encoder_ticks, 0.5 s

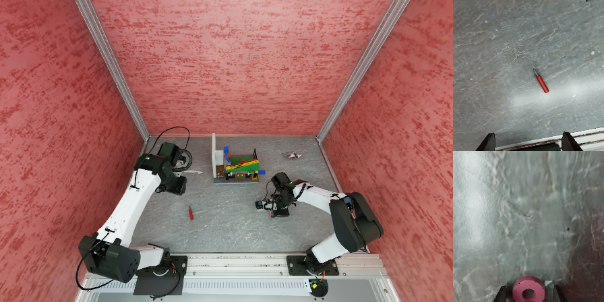R joints 22 90 45 -40 -11 -71, 223 -179 16, -1 21 -98, 100 7 1, 40. L joints -13 75 78 -81 0 2, 237 248 216, 20 -5 -98, -26 -97 -1, 54. Camera -126 56 892, 64 -1 -77, 0 -100 1
2302,3077,2558,1593,1919,1237,40,1898,2904,2940,1124,2050,2069,54

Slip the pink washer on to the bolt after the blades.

2303,3078,2550,1599,1916,1239,0,1898,2904,2940,1124,2050,2069,55
